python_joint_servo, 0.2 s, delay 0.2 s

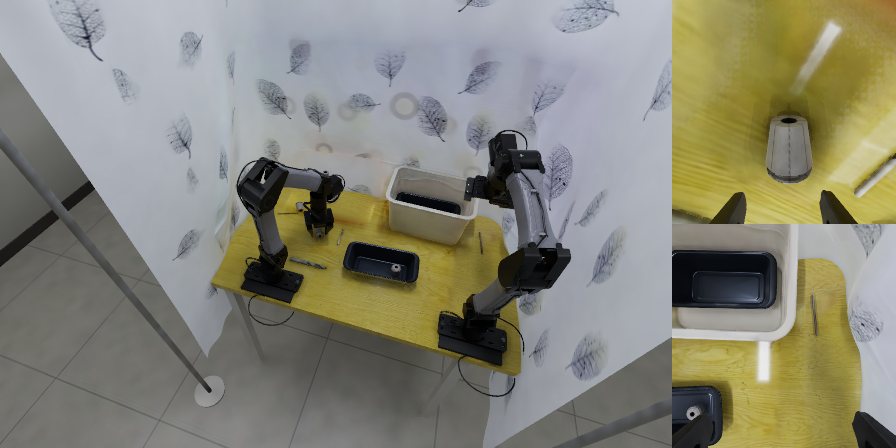R joints 16 77 99 -85 8 13, 269 -272 309, 45 0 -89, 2 -100 1, 92. L joints -24 87 51 -55 0 -52, 215 241 45, -3 1 -100, 48 -88 -3, 50. Camera -570 -74 998, 65 21 -73, 31 -95 0
right.servo_j([0.278, 1.339, 1.725, -1.490, 0.133, 0.232])
right.gripper.move(0.092)
left.servo_j([-0.413, 1.517, 0.886, -0.957, 0.008, -0.916])
left.gripper.move(0.050)

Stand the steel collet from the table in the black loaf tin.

left.servo_j([-0.696, 1.332, 0.716, -0.795, -0.396, -1.242])
left.gripper.move(0.049)
